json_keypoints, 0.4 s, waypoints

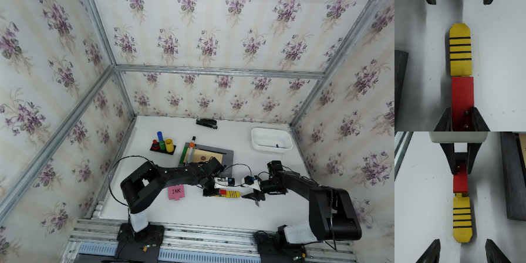R 210 -160 63, 0 78 -63, 100 0 0, 49. L 206 -33 51, 0 -49 -87, -100 -1 0, 24. Camera -127 58 889, 65 4 -76, 7 -100 1
{"right": {"points": [210.1, -253.7, 137.9, 175.8, -160.2, 62.5, 245.0, -160.2, 62.8]}, "left": {"points": [206.0, 26.9, 154.9, 184.7, -32.8, 50.7, 228.3, -32.2, 50.5]}}

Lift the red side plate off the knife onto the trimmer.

{"right": {"points": [210.1, -253.6, 137.8, 175.5, -160.1, 62.6, 245.2, -160.0, 62.8]}, "left": {"points": [209.2, 27.5, 158.4, 190.0, -33.3, 54.7, 230.8, -32.7, 54.8]}}
